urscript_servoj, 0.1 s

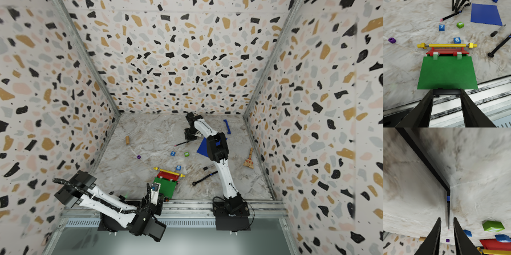R joints 25 143 126 -65 -16 92, 450 -51 28, 1 30 -96, -92 -38 -13, 22. L joints -114 81 42 -61 -49 -104, 49 94 90, 74 -19 -64, -24 -97 1, 47. Camera -133 -52 872, 64 -3 -76, 0 -100 4
servoj([0.4278, 2.4887, 2.1933, -1.1375, -0.2781, 1.6067]) # right
rq_move(194) # right
servoj([-1.9843, 1.4081, 0.7357, -1.0733, -0.8567, -1.8140]) # left
rq_move(126) # left

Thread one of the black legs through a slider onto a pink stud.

servoj([0.4418, 2.5127, 2.1797, -1.1111, -0.2755, 1.6110]) # right
rq_move(247) # left
